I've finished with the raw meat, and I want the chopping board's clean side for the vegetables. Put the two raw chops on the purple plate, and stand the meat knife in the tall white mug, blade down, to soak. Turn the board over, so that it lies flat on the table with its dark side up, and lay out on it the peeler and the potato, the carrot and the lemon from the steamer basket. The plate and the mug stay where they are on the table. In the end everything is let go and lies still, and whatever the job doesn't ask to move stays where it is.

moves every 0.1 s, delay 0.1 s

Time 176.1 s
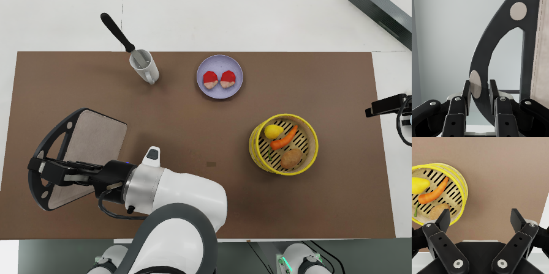C584 R615610281500600499600500502088e607552164 L427580252404491527490599499025e418552151

L575509531502527503490
L576509531502527503490
L576509531501527503490
L575508531501527503490
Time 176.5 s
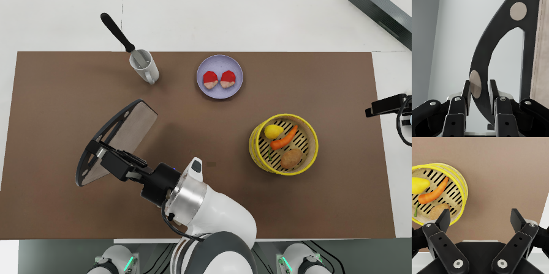C584 R615610281500600499600500502088e607552164 L451582260417484554484599505025e419554157

L574508531500526503490
L565510528500522502490
L557512525499519502490
L543514520499514501490
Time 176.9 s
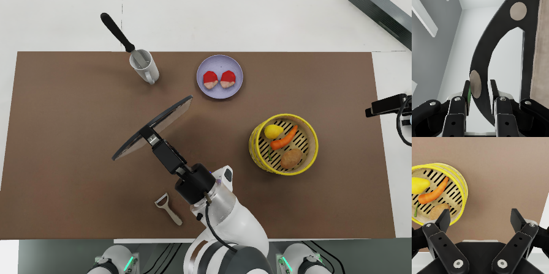C584 R615610281500600499600500502088e607552164 L474584268436479574482598512025e421556162

L532516518498511501490
L518515513499507500490
L509514510499504500490
L503508507
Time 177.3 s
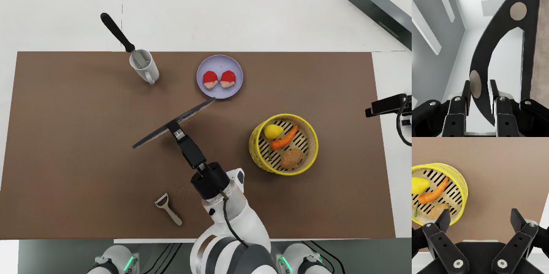C584 R615610281500600499600500502088e607552164 L484589271445479581481597513025e423558168

L500503506
L499500504
L499498504
L499498503
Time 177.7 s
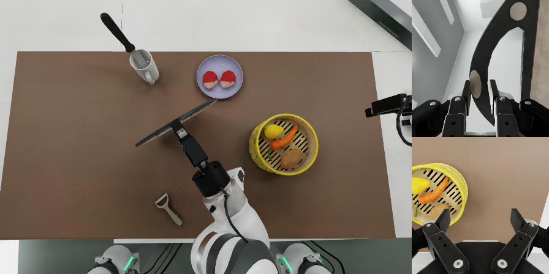C584 R615610281500600499600500502088e607552164 L484591272446479581481597512025e423559169

L499498503
L499498503
L499497502
L499496501
L499496500
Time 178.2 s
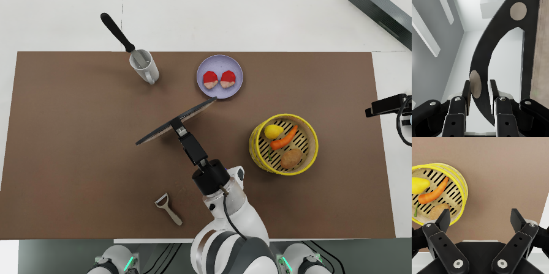C584 R615610281500600499600500502088e607552164 L484592273446479582482597513025e423559169

L499497498
L499498498
L498498498
L498498498
L498498498
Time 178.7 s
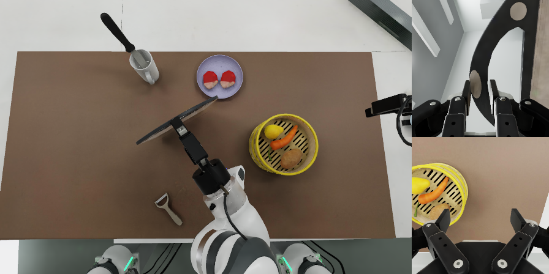C584 R615610281500600499600500502088e607552164 L485591273446479582482598513025e423559169

L498499498
L498501498
L498502498
L498503498
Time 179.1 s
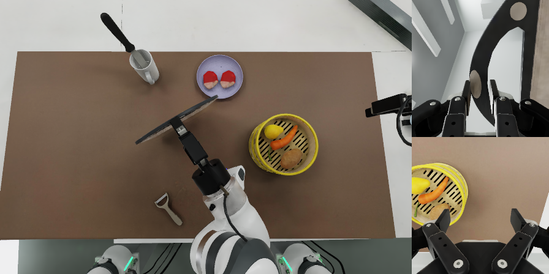C584 R615610281500600499600500502088e607552164 L484590273446479582482597514025e423559168

L498502499
L499501499
hold
hold
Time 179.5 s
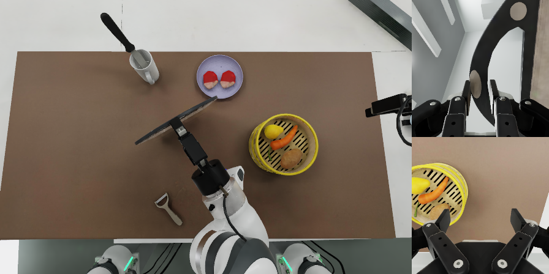C584 R615610281500600499600500502088e607552164 L484591273446479582482597514025e423559168

hold
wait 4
L500506500
L499511500
L499516500
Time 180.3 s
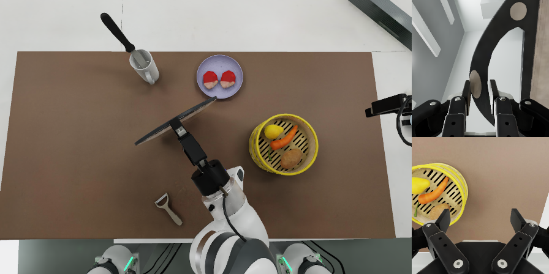C584 R615610281500600499600500502088e607552164 L484591273446479582482597513025e423558168

L499521500500499499490
L501521499
L502521499
L505518497499499498490
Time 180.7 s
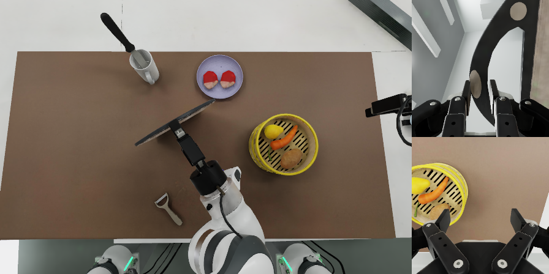C584 R615610281500600499600500502088e607552164 L483594272447479582481597513025e423559168

L507518495498499497490
L511520489496499496490
L515523484495499496490
L515522485494499496490
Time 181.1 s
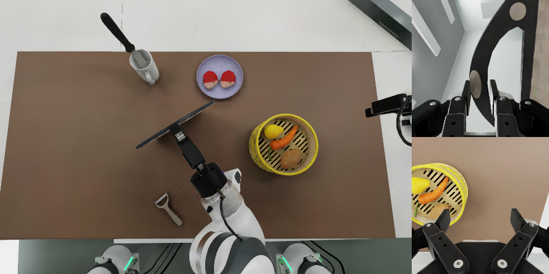C584 R615610281500600499600500502088e607552164 L483595270446479581482597514025e424559168

L516523485493499496490
L515523487493499495490
L514523488492499495490
L513523489492499495490
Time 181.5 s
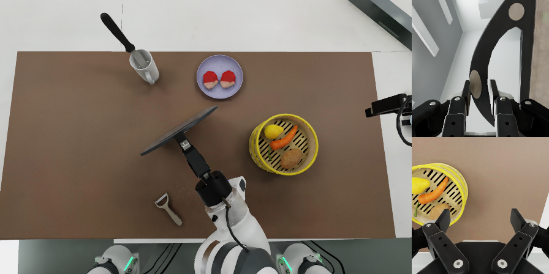C584 R615610281500600499600500502088e607552164 L486596266446480582483598512025e425559167

L512522492492499495490
L511522493492499495490
L511522493492499495490
L511522492492499495490
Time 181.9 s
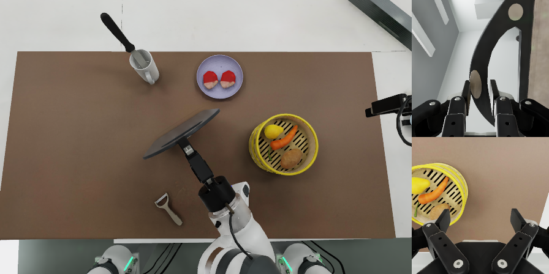C584 R615610281500600499600500502088e607552164 L488597263446483582485598510026e425558166

L511522492492499496490
L510521494493499496490
L509521496494499497490
L507520498494499497490
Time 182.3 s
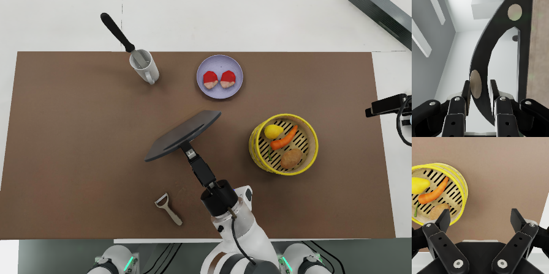C584 R615610281500600499600500502088e607552164 L489598261446486583486599508026e425558166

L507519499494499497490
L506519500494499497490
L506519500494499497490
L506519501495499497490
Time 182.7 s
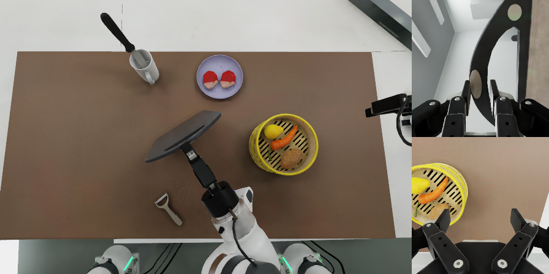C584 R615610281500600499600500502088e607552164 L489598261445487583487599507026e426558166

L505518502495499498490
L504517504496499498490
L503517505496500499490
L502516506497500499490
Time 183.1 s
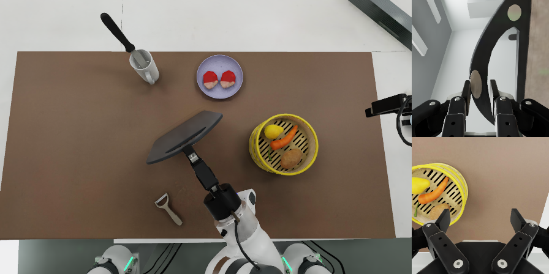C584 R615610281500600499600500502088e607552164 L490598259444489582488599506026e426559167

L502516507497501500490
L502516507497501500490
L501516507497501500490
L501516507497501500490
L501516507497501500490
L501516507497501500490
L501516507497501500490
L504517500495501498490
L508519493493501497490
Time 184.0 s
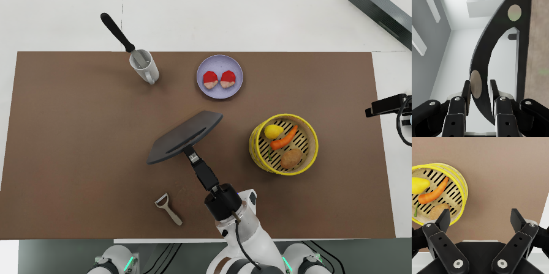C584 R615610281500600499600500502088e607552164 L491598259444489582489599505026e426559167

L511521485490501495490
L513521481489501494490
L513521479487501492490
L511520481485501491500
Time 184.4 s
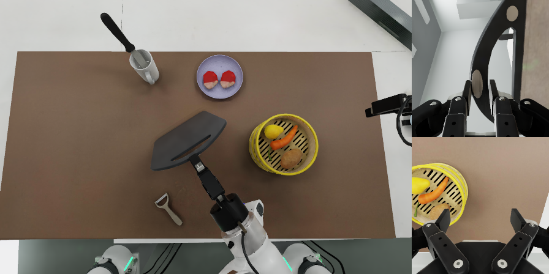C584 R615610281500600499600500502088e607552164 L495601253444499583494600497022e427559166

L510520485483502489504
L509520488481502487505
L508521489480502486511
L507517488482502486505
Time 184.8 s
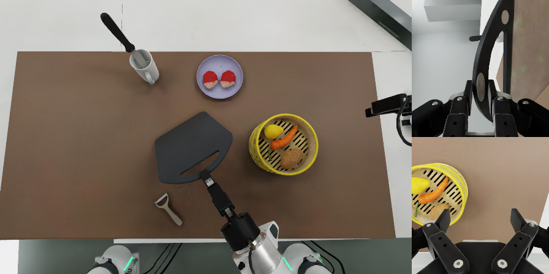C584 R615610281500600499600500502088e607552164 L501609243447524581508597476022e427558164

L507511484486501488507
L508509480489501489500
L504502485495501493500
L503504485498501495500
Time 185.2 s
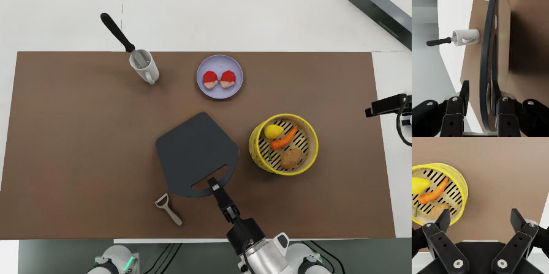C584 R615610281500600499600500502088e607552164 L507620236453551572523586454029e425557164

L503508484500500496500
L503509485501500497500
L504516485502500498500
L506524484502500499500
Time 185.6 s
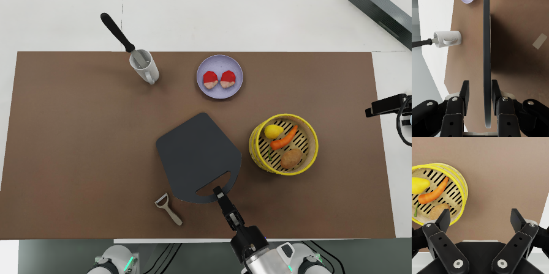C584 R615610281500600499600500502088e607552164 L510625230457560568529580448029e425558164

L506527485502500499500
L507533487
L506535489502499500500
L505534491503499500500
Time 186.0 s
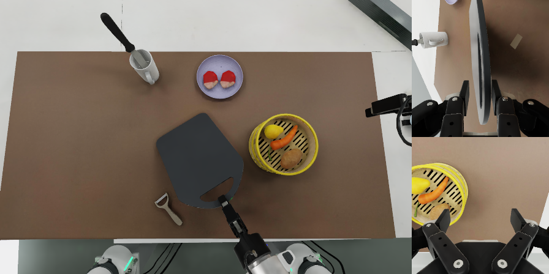C584 R615610281500600499600500502088e607552164 L514635222459563566531577445029e428560167

L504535493503500501500
L504535495504500501500
L503533498505501501500
L504534501505501500500
